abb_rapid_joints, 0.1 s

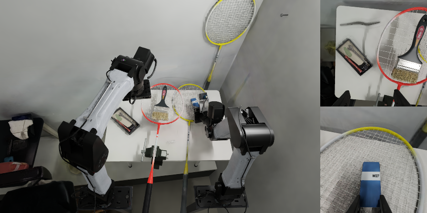R joints 3 109 31 46 -9 -6, 419 -185 22, 83 20 -53, 24 -97 0, 26. L joints -24 99 101 -77 -9 -30, 348 108 226, 30 4 -95, 12 -99 -1, 60. Camera -98 39 859, 53 -3 -85, -2 -100 3
T_ROB_R: MoveAbsJ [2.5,109.2,31.2,45.8,-9.3,-6.5], vmax, fine, tool0;
T_ROB_R: g_MoveTo 25.8;
T_ROB_L: MoveAbsJ [-23.9,99.4,101.4,-77.1,-8.9,-29.6], vmax, fine, tool0;
T_ROB_L: g_MoveTo 60.3;

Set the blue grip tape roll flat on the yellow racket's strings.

T_ROB_R: MoveAbsJ [2.4,112.4,31.3,51.8,-11.4,-6.8], vmax, fine, tool0;
T_ROB_R: g_MoveTo 21.4;
T_ROB_L: MoveAbsJ [-24.2,99.6,101.8,-77.1,-9.1,-29.8], vmax, fine, tool0;
T_ROB_L: g_MoveTo 60.2;
